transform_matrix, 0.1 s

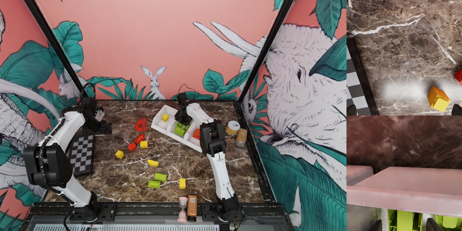R 511 -122 48, 26 12 -96, -50 -83 -24, 41. L 358 324 152, 22 1 -98, 3 -100 0, 91. Camera -118 -61 887, 63 -1 -77, 0 -100 1
right matrix: 0.826 -0.500 0.261 0.511 -0.541 -0.832 0.119 -0.122 0.158 -0.239 -0.958 0.048; gripper: 0.041
left matrix: 0.975 0.026 0.222 0.358 0.025 -1.000 0.009 0.324 0.222 -0.003 -0.975 0.152; gripper: 0.091

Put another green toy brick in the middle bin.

right matrix: 0.815 -0.483 0.322 0.511 -0.545 -0.827 0.140 -0.122 0.199 -0.289 -0.936 0.094
left matrix: 0.975 0.025 0.222 0.358 0.024 -1.000 0.009 0.324 0.222 -0.003 -0.975 0.152
